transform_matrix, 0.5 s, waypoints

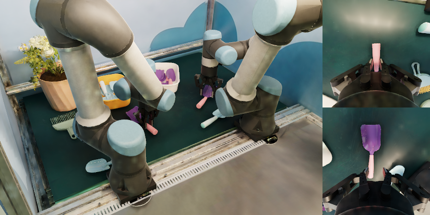R 256 -220 71, -5 1 -100, -81 -59 3, 46. L 237 115 30, 0 0 -100, -12 99 0, 23. Camera -633 538 830, 70 -40 -59, -49 -87 0
right matrix: 0.587 -0.808 -0.048 0.256 -0.809 -0.588 0.007 -0.220 -0.034 0.034 -0.999 0.071; gripper: 0.046
left matrix: -0.993 -0.115 0.001 0.237 -0.115 0.993 0.002 0.115 -0.001 0.002 -1.000 0.030; gripper: 0.023

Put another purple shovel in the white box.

right matrix: 0.534 -0.845 0.002 0.275 -0.845 -0.534 -0.002 -0.217 0.003 -0.001 -1.000 0.065
left matrix: -0.993 -0.114 0.006 0.237 -0.114 0.993 0.007 0.116 -0.007 0.007 -1.000 0.028; gripper: 0.000
